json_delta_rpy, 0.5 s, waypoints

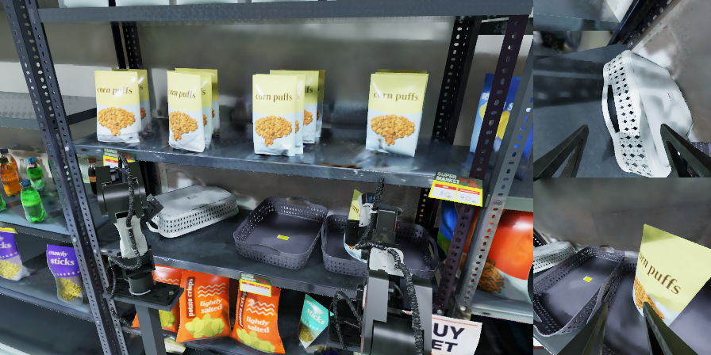R 259 -251 155, 89 36 -28, 35 -93 -12, 46. L 265 456 85, 81 24 -53, 56 -58 59, 94. Camera -597 -207 675, 89 23 -40, 25 -97 0

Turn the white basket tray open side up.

{"right": {"position": {"x": 3.1, "y": 81.6, "z": -0.1}, "rotation": {"roll": -3.2, "pitch": 8.0, "yaw": -11.0}, "grip": 0.48}, "left": {"position": {"x": 9.2, "y": 2.1, "z": 3.8}, "rotation": {"roll": -22.2, "pitch": -12.3, "yaw": -14.3}}}
